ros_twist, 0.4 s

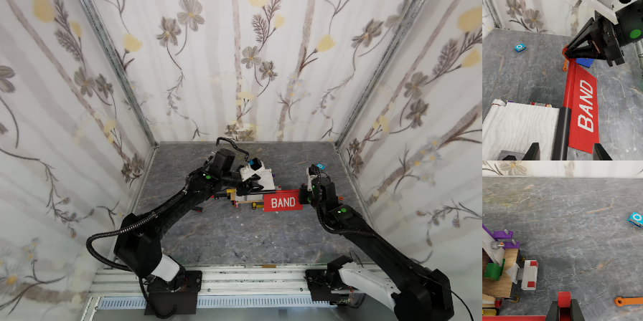R 314 -218 184, 82 6 -57, 7 -100 -2, 10. L 292 -17 252, 16 -87 -47, -98 -19 1, 41. Camera -127 63 893, 64 -2 -77, -1 -100 1

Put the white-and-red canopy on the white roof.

right_twist: {linear: {x: -0.001, y: 0.025, z: -0.001}, angular: {x: 0.00, y: 0.00, z: 0.00}}
right_gripper: {position: 0.000}
left_twist: {linear: {x: 0.000, y: 0.000, z: 0.000}, angular: {x: 0.00, y: 0.00, z: 0.00}}
left_gripper: {position: 0.042}
